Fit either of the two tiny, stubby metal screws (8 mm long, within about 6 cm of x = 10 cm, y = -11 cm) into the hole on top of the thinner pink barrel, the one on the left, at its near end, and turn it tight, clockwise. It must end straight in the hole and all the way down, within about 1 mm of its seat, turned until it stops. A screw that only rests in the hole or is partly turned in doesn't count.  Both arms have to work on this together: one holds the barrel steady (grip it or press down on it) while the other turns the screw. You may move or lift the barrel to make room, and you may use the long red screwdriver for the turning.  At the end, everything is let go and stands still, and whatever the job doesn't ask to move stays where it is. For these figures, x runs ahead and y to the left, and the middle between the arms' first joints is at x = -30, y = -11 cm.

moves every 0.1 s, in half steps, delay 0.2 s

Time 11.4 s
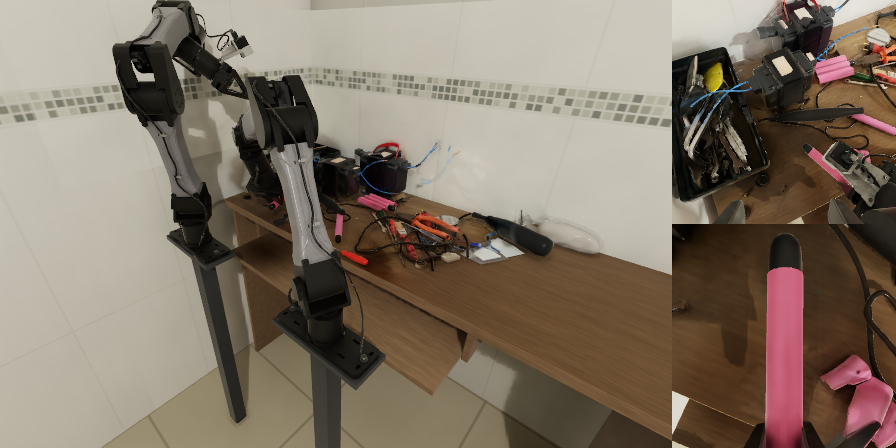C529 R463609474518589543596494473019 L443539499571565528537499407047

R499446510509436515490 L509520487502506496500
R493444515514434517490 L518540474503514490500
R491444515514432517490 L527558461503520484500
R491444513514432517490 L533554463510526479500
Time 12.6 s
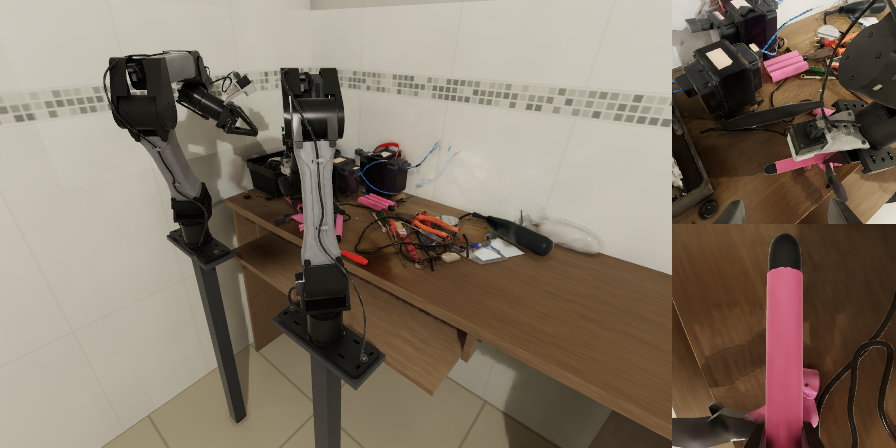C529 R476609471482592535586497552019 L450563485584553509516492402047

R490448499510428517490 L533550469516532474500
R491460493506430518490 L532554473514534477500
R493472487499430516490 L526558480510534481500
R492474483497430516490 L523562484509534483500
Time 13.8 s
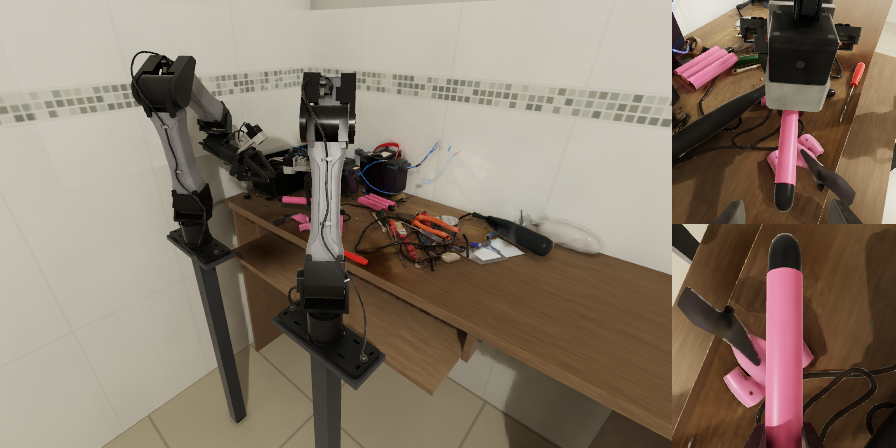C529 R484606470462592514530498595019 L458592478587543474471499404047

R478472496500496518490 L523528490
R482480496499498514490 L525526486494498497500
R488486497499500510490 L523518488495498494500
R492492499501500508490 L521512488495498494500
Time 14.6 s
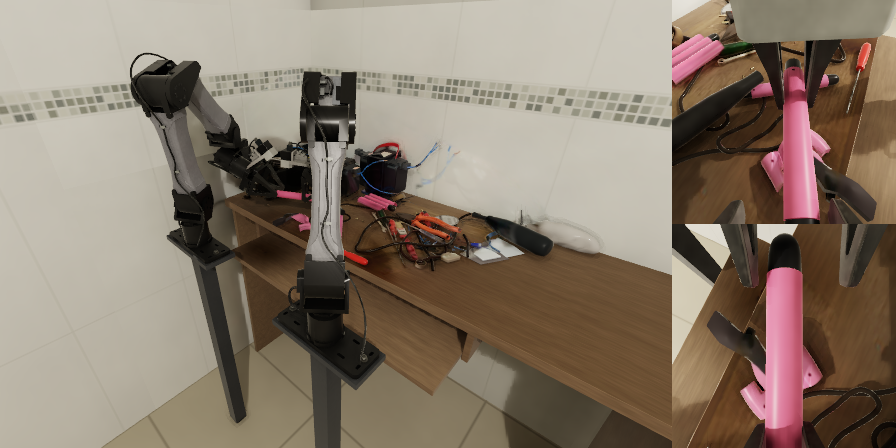C529 R481602470454588512528501596019 L463600477586545474470501405047

L511502487493498493500
L509496485493498493500
L507496483493500493500
L506494481493502493500
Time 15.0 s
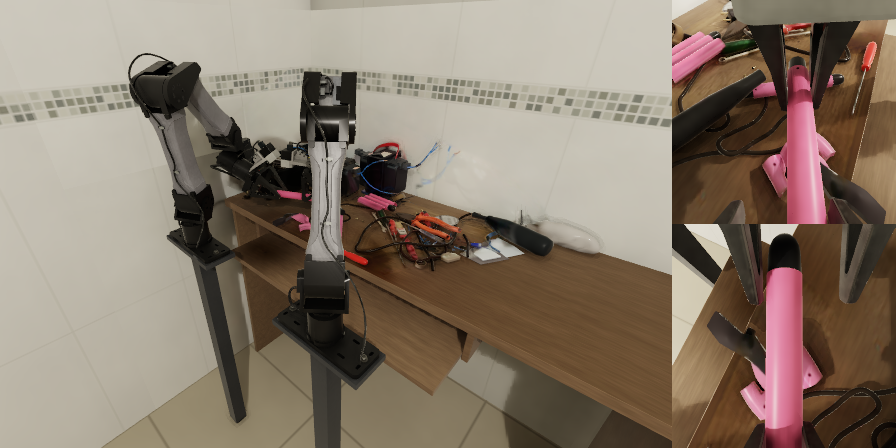C529 R481602470453588512528502596019 L465602477586545475471501404047

L506494481493502493500
L505494484495502494500
L503496490
L502496496
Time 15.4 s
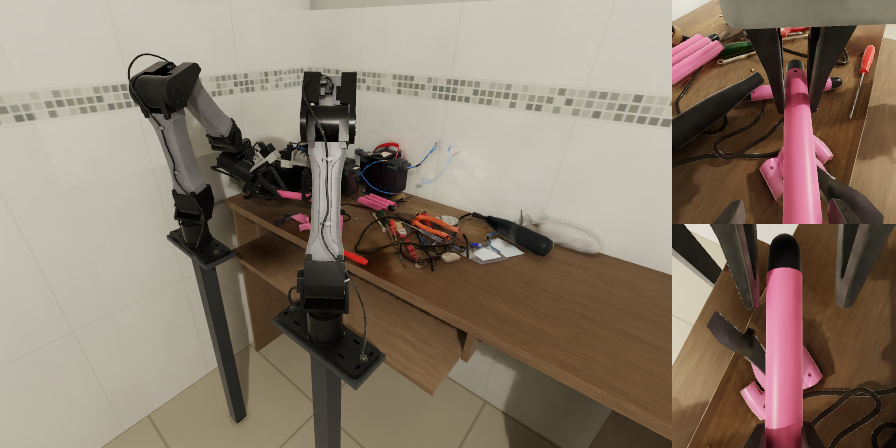C529 R481602470453588512528502596019 L465602476586543474471500404047

hold
hold
hold
hold
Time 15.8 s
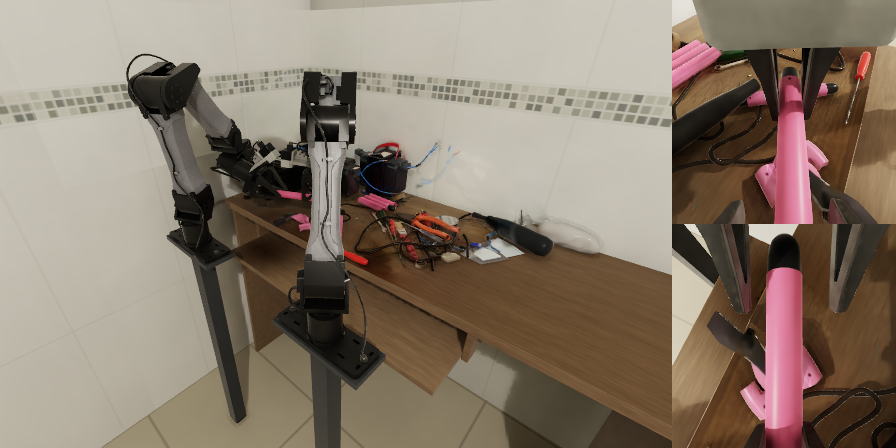C529 R481602470453588512528502596019 L465601475587541473471500404047

L500502498500500500460
L500502500500500500460
L500502500500500500474
L500500502500500500482
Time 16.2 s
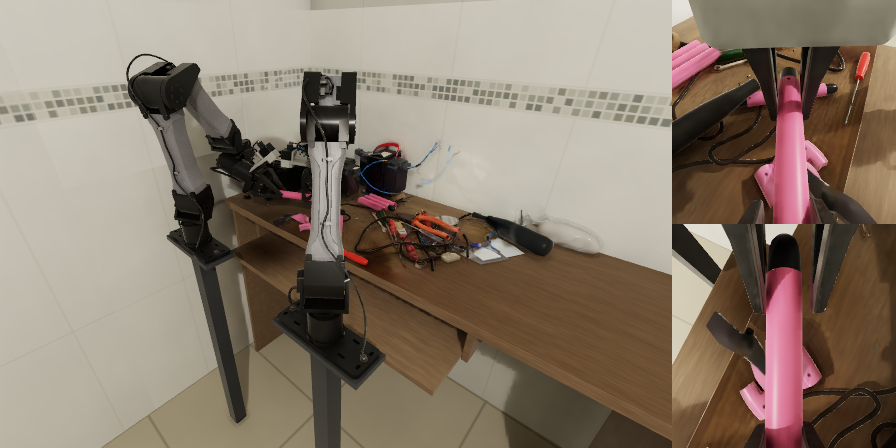C529 R481602470454588513528501596019 L465601475587541473471499404019

L500500502500500500482
L500500502500500500482
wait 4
R500500498498500498514
R500500498498500498514
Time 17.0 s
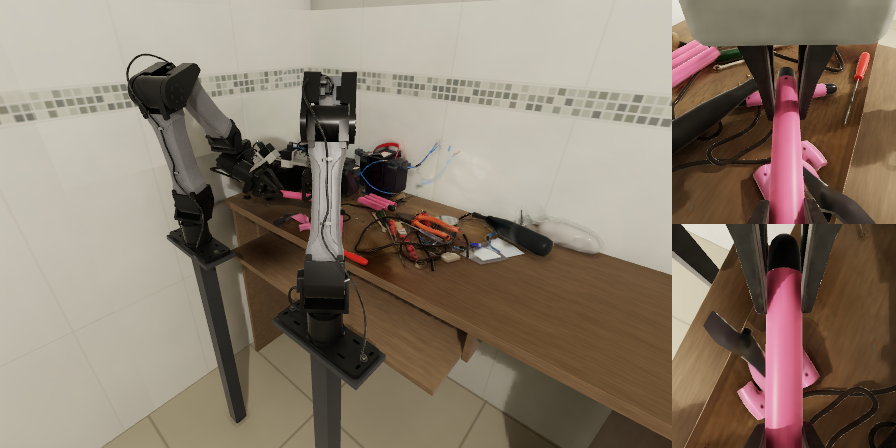C529 R481602470454588513528501596019 L465601475587541473471499404019

R500500498498500498511
hold
hold
hold
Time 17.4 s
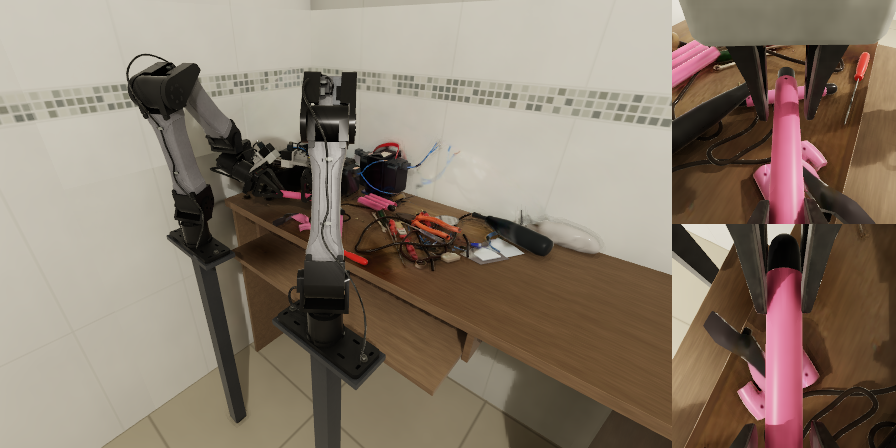C529 R481602470454588513528501596032 L465601475587541473471499404019

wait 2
R532474499495510494500
R560448501491520489500
R575452507488532483500
R579474509482542478500
R572506501476548476500
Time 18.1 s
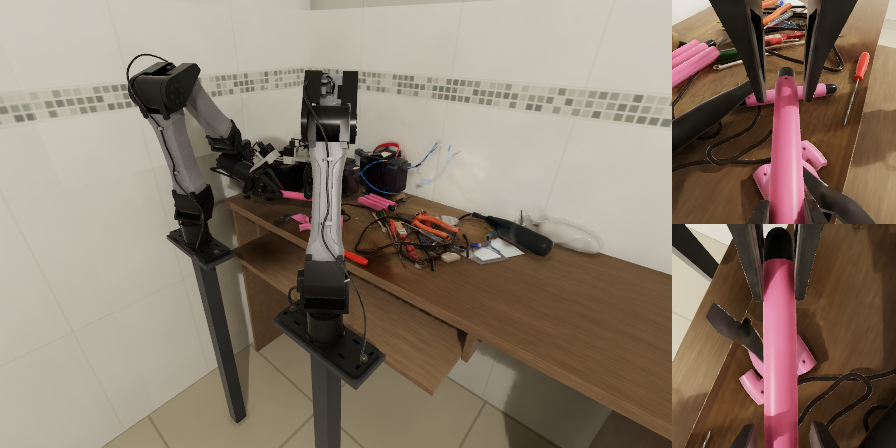C529 R485598471457589514532501595032 L465601475587541473471499404019

R567520504472550476500
R569530510472552476500
R574540515472554474500
R576548513470554475500
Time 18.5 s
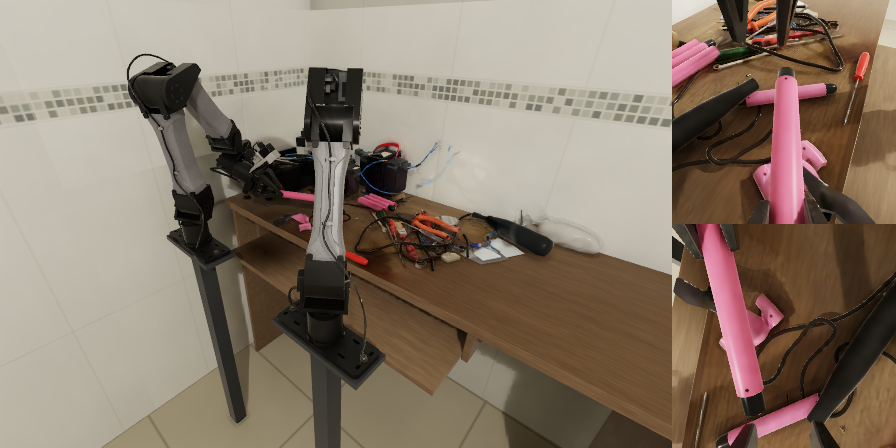C529 R495593473470594516550501587032 L465601475587541473471499404019

R575550511468554475500
R577552509469554473500
R581556507469556473500
R574576497472544478500
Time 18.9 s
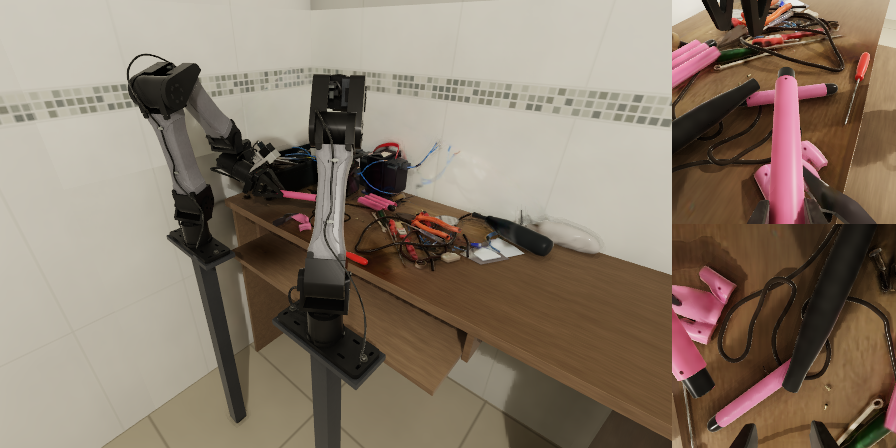C529 R504595476485598512569502572032 L466601475587541473471499404019

R564586494478534484500
R551590489481524490500
R541586492485518491500
R535582505491514493500
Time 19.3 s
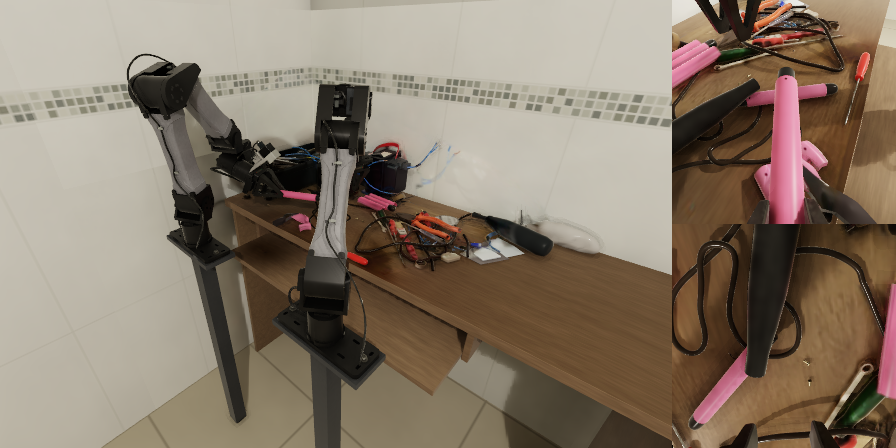C529 R513601476495600505581501558032 L466601475587541473471499404019

R529572507493510493500
R525568510495508494500
R523564508498506496500
R523566506498506496500
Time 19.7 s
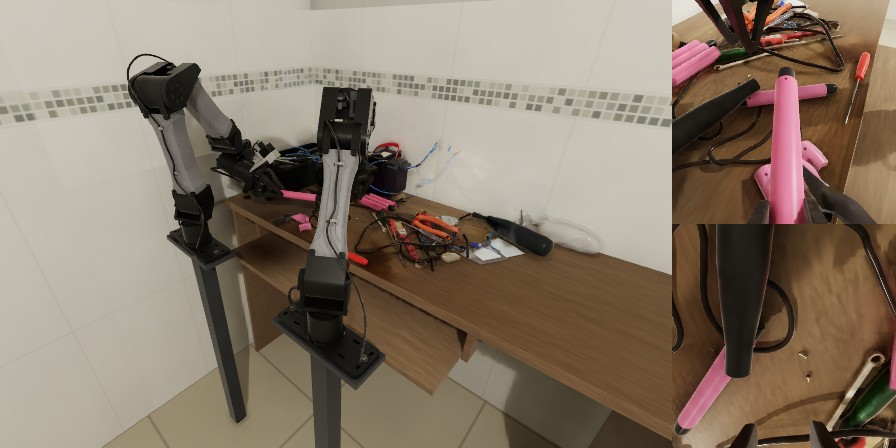C529 R516606475497600501584501554032 L466601475587541473471499404019

R523564506496506496500
R521554508498506496500
R519554510
R519558506
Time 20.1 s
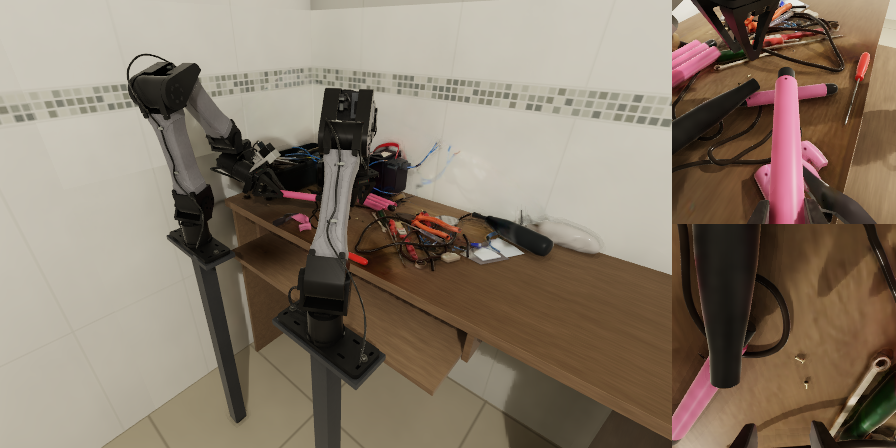C529 R517609475498600501584501553032 L466601475587541473471499404019

R518558504496504496500
R518554502496504496500
R516550505496504496500
R514548503496504498500
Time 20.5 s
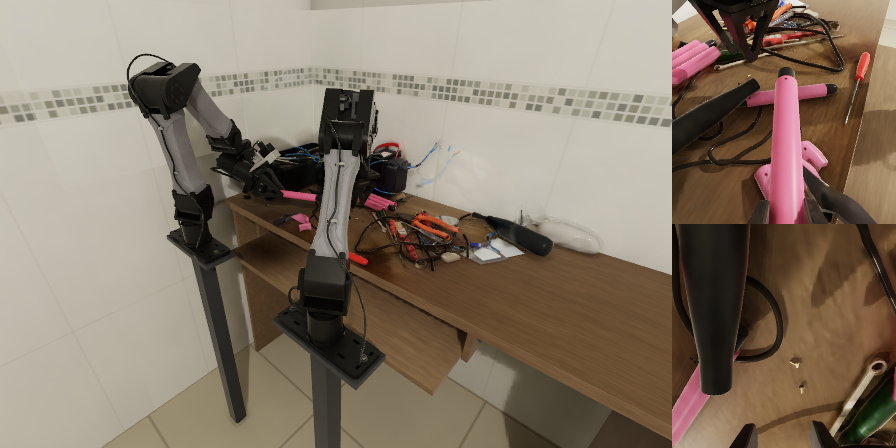C529 R518611475498600502585501553032 L466601475587541473471499404019

R514546505
R514548503496504498500
R512542501
R508526499
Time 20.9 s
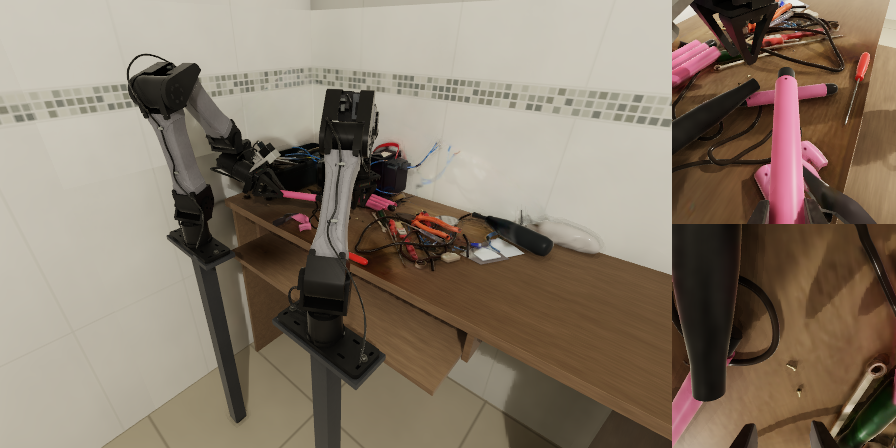C529 R519613476498600502585501553032 L466601475587541473471499404019

R504508504
R500498504
R500496502
hold
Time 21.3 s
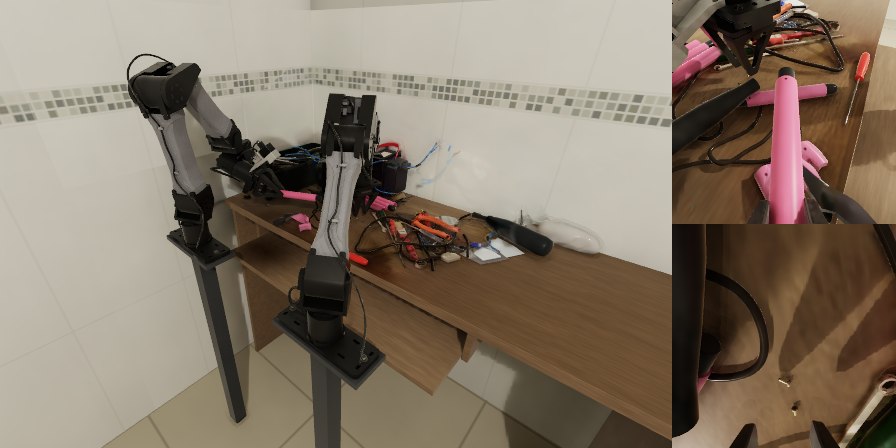C529 R520617475499600500585501552032 L466601475587541473471499404019

hold
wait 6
R504506498500490500486
R510514497500480500486
R512520497500482500492
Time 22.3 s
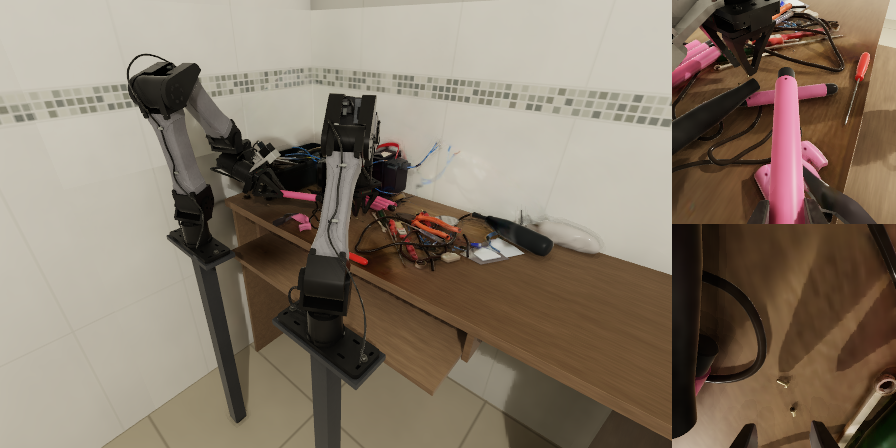C529 R520617476499600500586501552029 L466601475587541473471499404019

R512526497500486500500
R508526499500490500500
R504526500500492500500
R502526500500492500500
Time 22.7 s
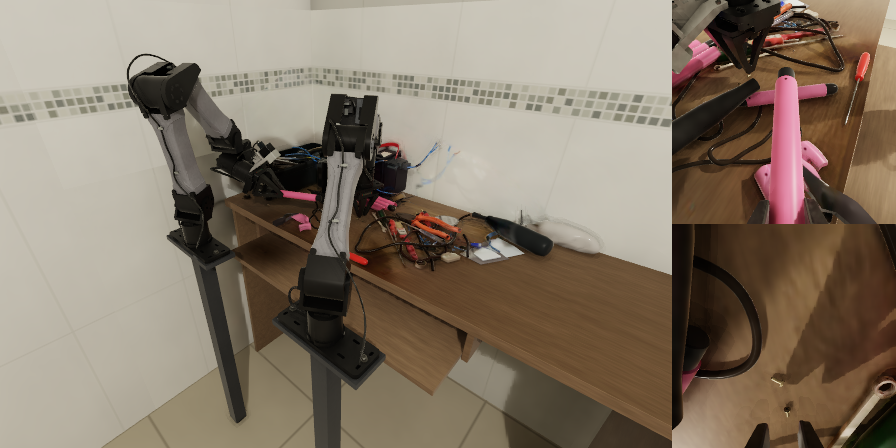C529 R522619475499600500583501556019 L466601475587541473471499404019

R502528498498494500500
R502526500498494500500
R502526500
R502528500
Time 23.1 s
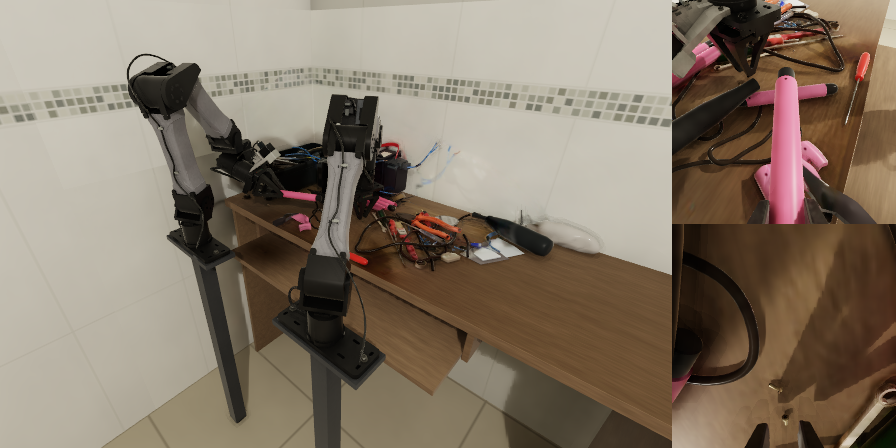C529 R522621475499600500583501556019 L466601475587541473471499404019

R502528498
R502526498
R502522496
R502518498
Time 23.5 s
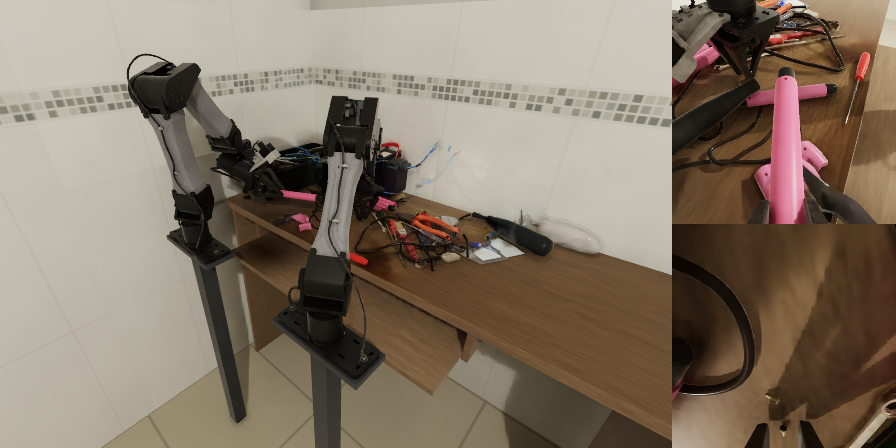C529 R522622475499600500583501556019 L466601475587541473471499404019

R502516498
R502516498
R502516498
R502514496
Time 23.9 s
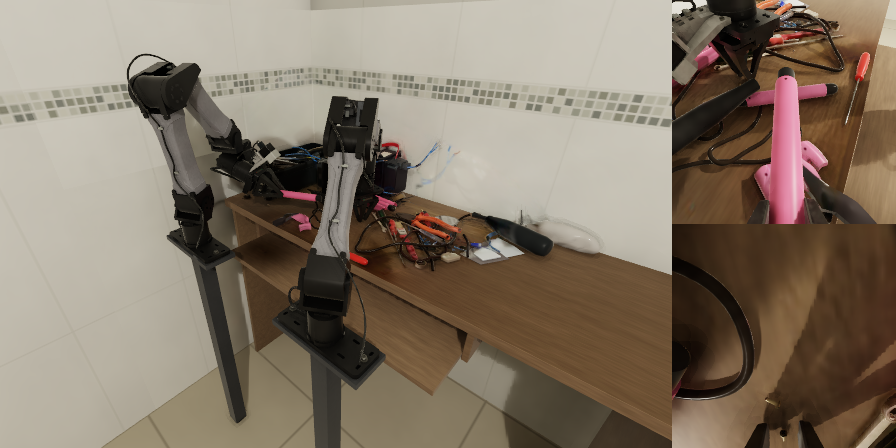C529 R522623476499600500582501557019 L466601475587541473471499404019

R502512496
R502512496
R500512496
R500512496
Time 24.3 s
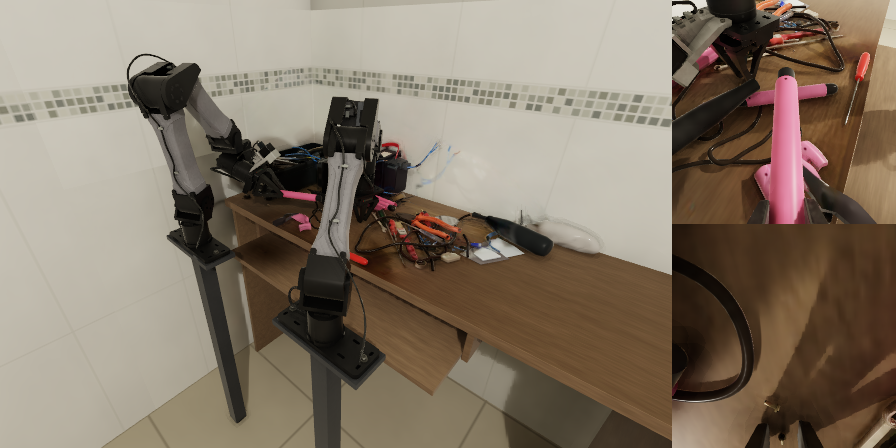C529 R522623476499600500581501558018 L466601475587541473471499404019

R502512496
R500512496
R500512496
R500512496
R500512496
R502512496
R502512496498500500495
R500512496498500500495
R500512496498500500495
R497512494498500500495
R497510494498500502495
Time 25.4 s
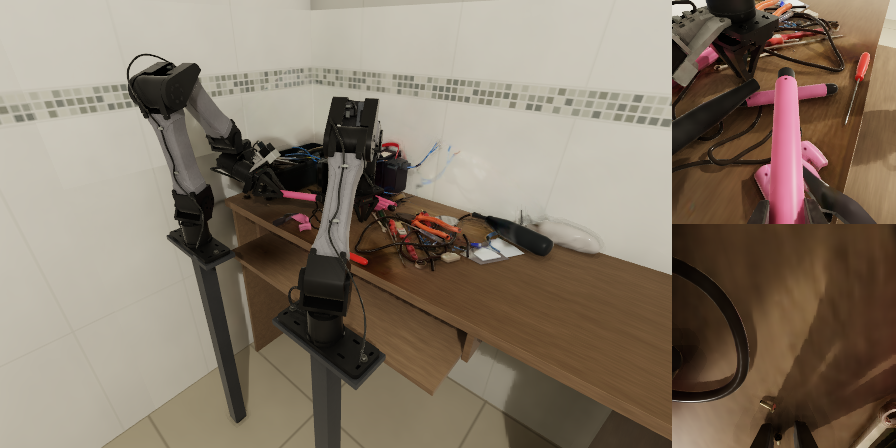C529 R522623476500600501581500558013 L466601475587541473471499404019

R495510492
R493510491
R493510489
R493510489
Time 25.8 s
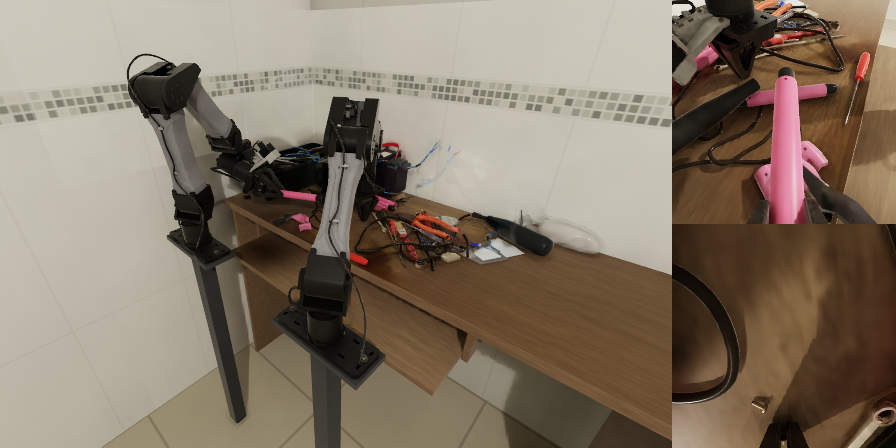C529 R523623476501600502581498558006 L466601475587541473471499404019

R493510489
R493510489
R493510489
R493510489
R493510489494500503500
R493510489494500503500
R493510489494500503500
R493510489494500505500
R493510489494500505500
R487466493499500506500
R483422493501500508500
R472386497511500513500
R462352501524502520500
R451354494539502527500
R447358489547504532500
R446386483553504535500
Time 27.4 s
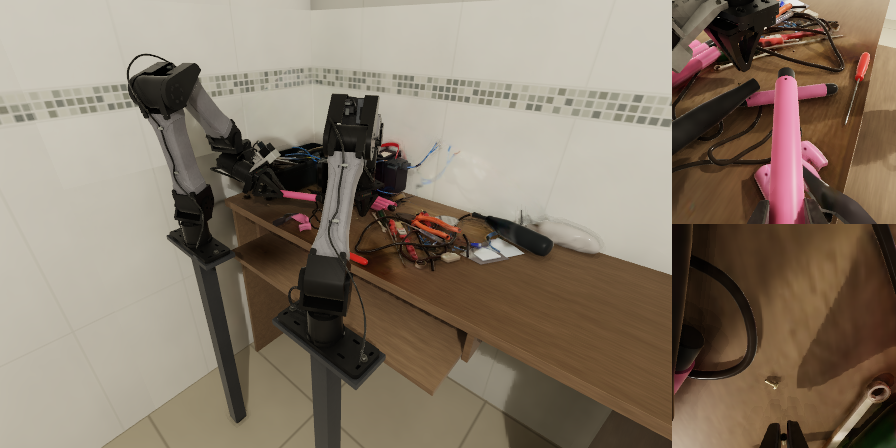C529 R521614476496600505581500558006 L466601475587541473471499404019

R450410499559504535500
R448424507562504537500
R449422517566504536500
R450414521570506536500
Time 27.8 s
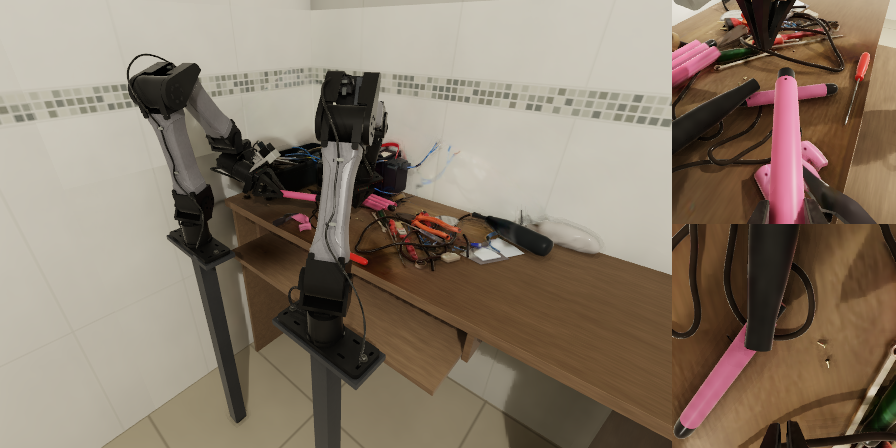C529 R515608467484597518582503557006 L466601475587541473471499404019

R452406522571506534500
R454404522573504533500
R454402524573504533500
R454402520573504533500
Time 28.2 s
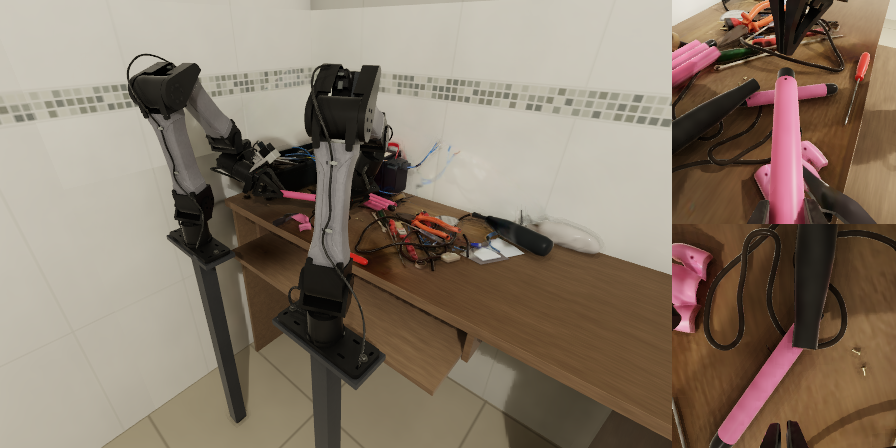C529 R509606462472588538584504554006 L466601475587541473471499404019

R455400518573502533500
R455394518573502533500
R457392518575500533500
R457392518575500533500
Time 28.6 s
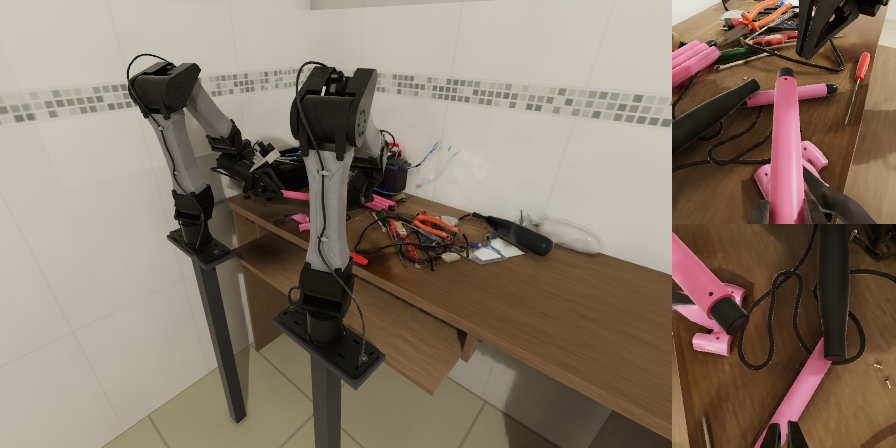C529 R503605457462571560587504550006 L466601475587541473471499404019

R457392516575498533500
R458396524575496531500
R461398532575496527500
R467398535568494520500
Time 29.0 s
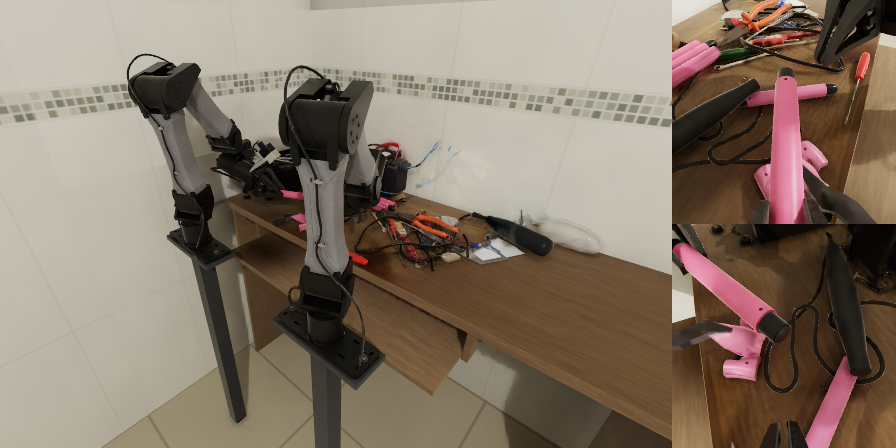C529 R498604455457550575588507546006 L466601475587541473471499404019

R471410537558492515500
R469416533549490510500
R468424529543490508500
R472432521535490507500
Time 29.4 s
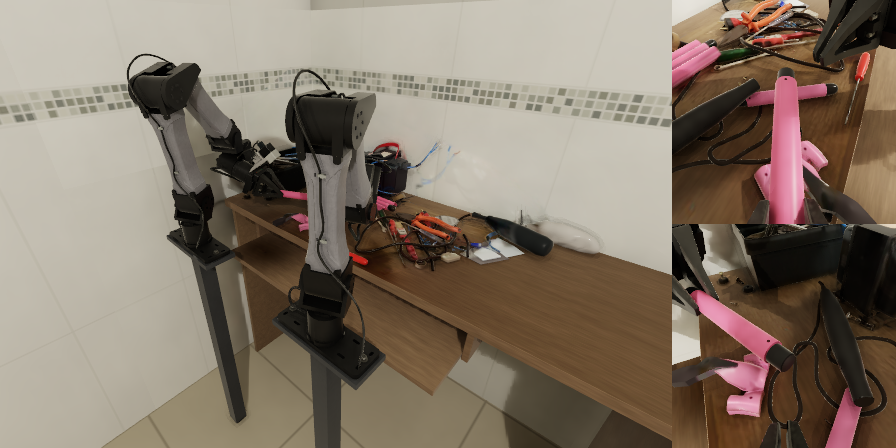C529 R496601458456533584589506544006 L466601475587541473471499404019

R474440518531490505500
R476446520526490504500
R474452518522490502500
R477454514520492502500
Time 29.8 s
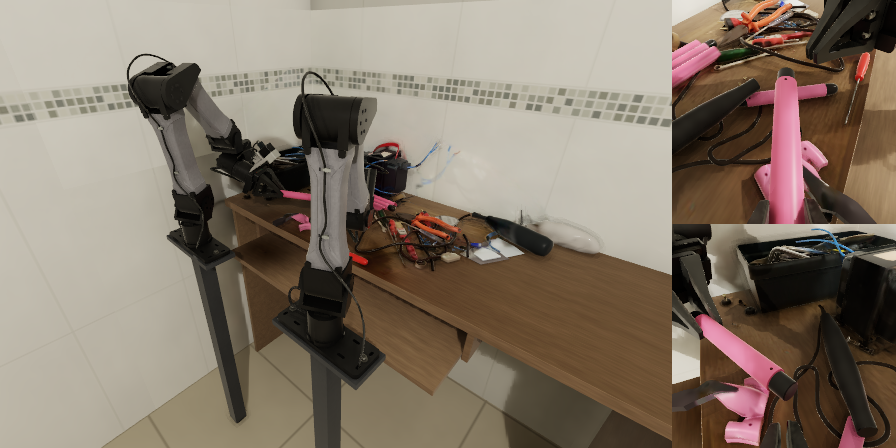C529 R495599460455524586589504545006 L466601475587541473471499404019

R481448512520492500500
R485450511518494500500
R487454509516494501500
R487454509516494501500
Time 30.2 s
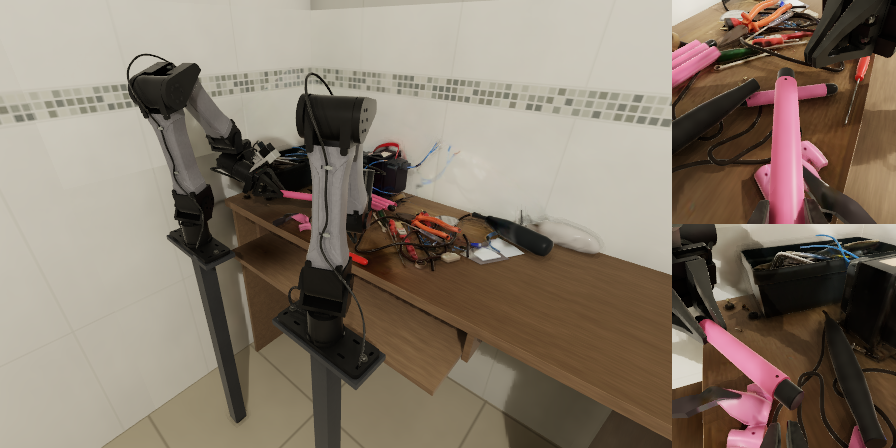C529 R493599461454522586589504546006 L466601475587541473471499404019

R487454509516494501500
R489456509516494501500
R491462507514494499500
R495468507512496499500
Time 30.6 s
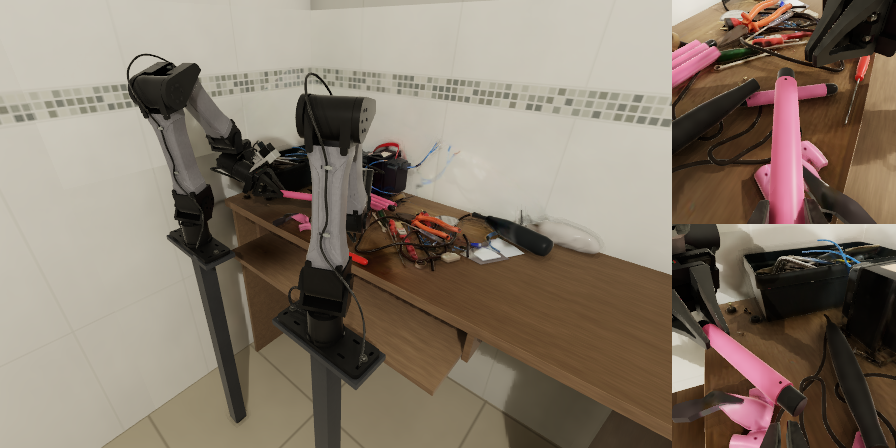C529 R492597461453520586588504547006 L466601475587541473471499404019

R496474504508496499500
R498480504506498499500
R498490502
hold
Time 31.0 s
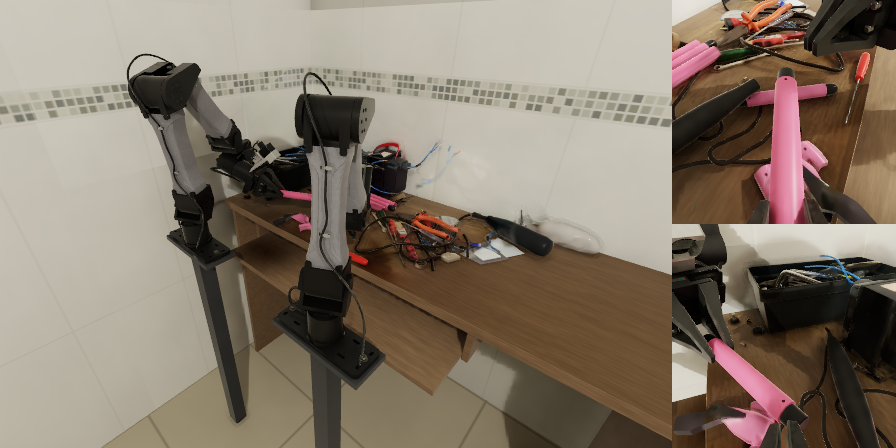C529 R492594462452516586588501548006 L466601475587541473471499404019

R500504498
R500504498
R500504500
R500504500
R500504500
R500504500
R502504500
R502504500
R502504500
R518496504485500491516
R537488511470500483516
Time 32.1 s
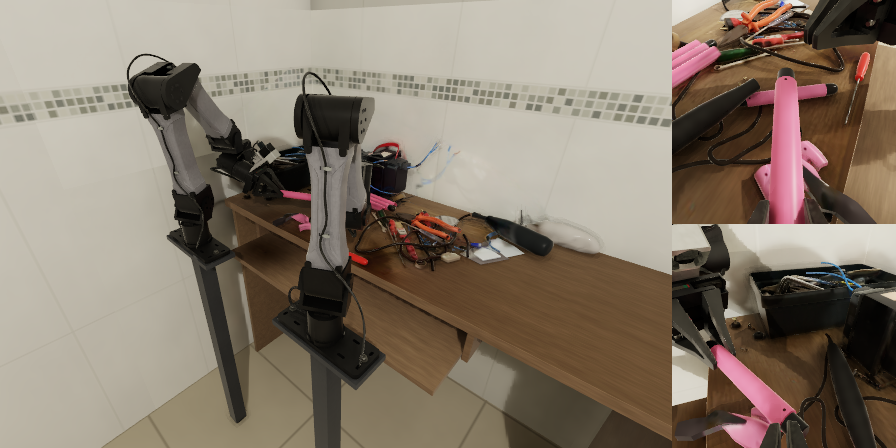C529 R491593462452515586587501549006 L466601475587541473471499404019

R551488513459498474509
R557514507447496471500
R552562493433494472500
R547588484425494475500
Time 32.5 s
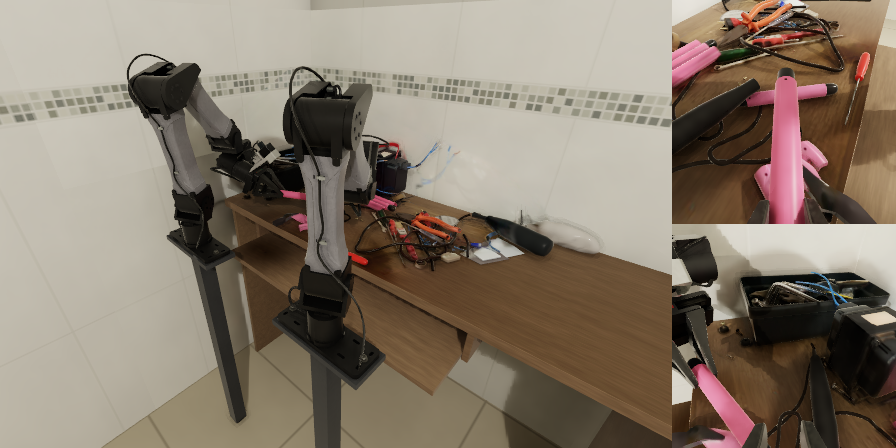C529 R498581469454525585587492549021 L466601475587541473471499404019

R549594482425494473500
R553598483425496471500
R554594479427496468500
R556588475429494466500
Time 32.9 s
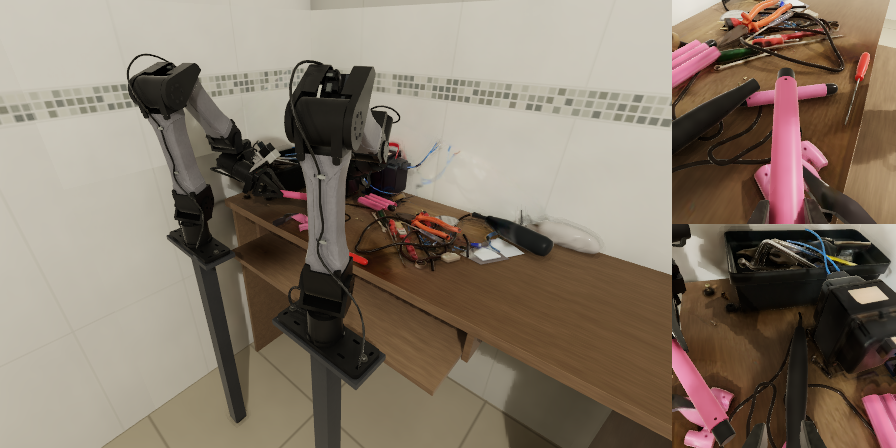C529 R503583472456547576584492553021 L466601475587541473471499404019

R558580475429494466500
R558578473429494466500
R557576469429494466500
R555576465429492466500
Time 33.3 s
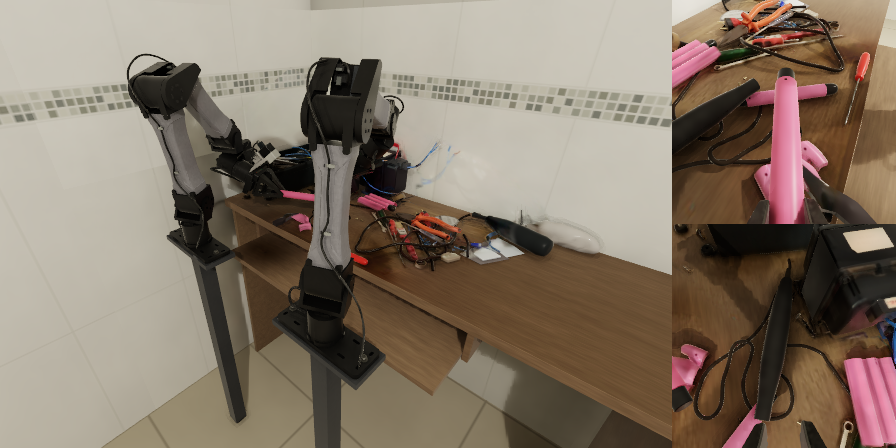C529 R513587477467573560582491557021 L466601475587541473471499404019

R555572461427492468500
R551570461427492468500
R542578458427490468500
R536586455425490469500
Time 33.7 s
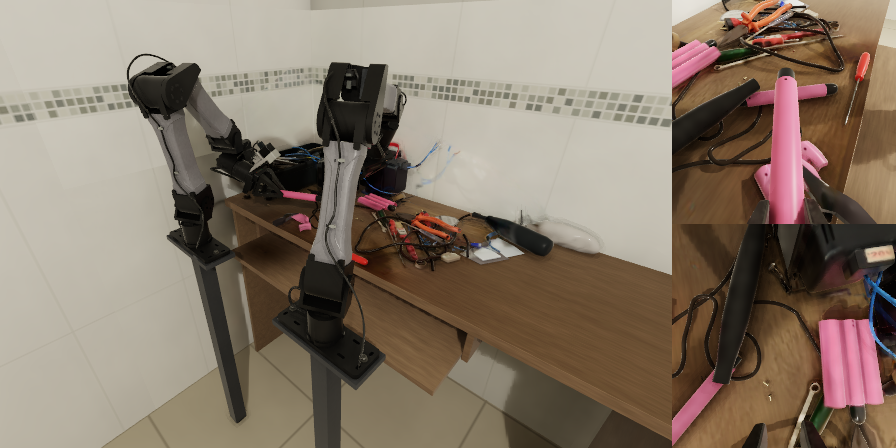C529 R523591481480589541580490559021 L466601475587541473471499404019

R519604448429492472500
R507610443436494478500
R498606438444494483500
R499590450455496486500
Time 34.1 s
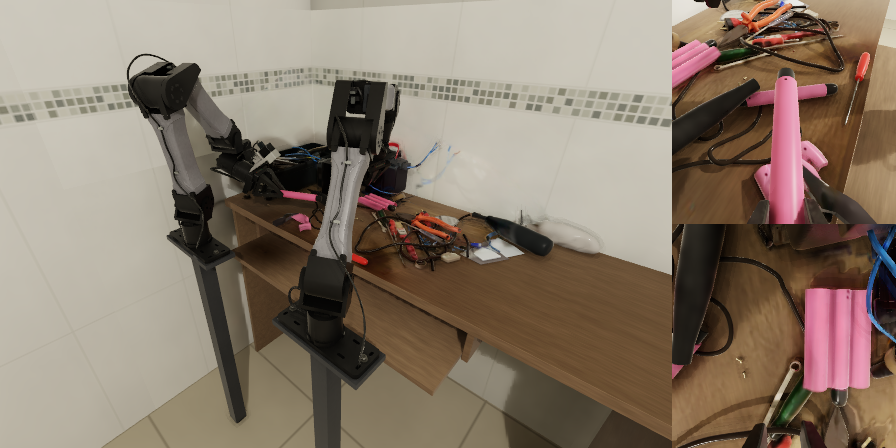C529 R526599482492598521577492563021 L466601475587541473471499404019

R504574459463496487500
R507558463469498491500
R505556463471500495500
R501552462474500496500
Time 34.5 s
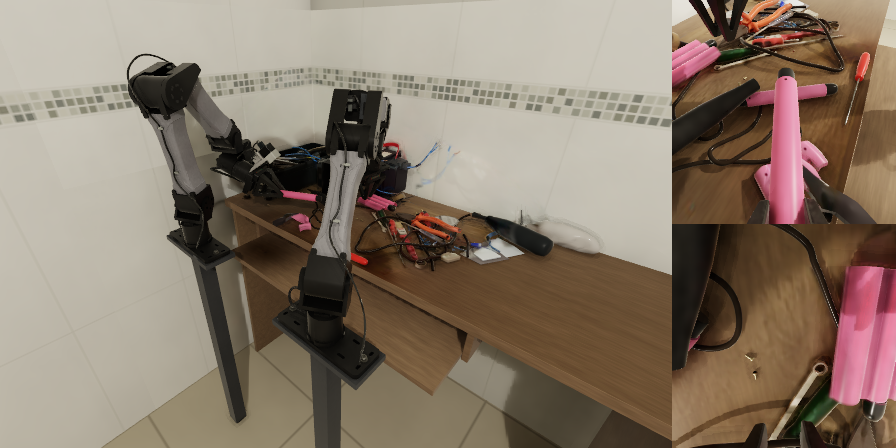C529 R525607481497599511575495566021 L466601475587541473471499404019

R499554464476500498500
R495558464476500498500
R497560464476500498500
R497564464476502498500
